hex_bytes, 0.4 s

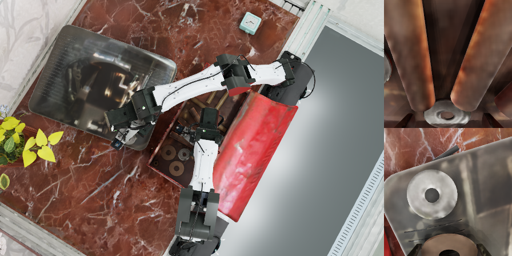R -188 1183 150, -27 96 -6, -79 -18 59, 51. L 49 1276 75, 6 100 -4, 51 1 86, 62. Camera 1292, 0 99 11, 100 0 0

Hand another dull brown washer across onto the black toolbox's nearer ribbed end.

8047FA7FF8008008005908007FC7FF7EE810810AAB
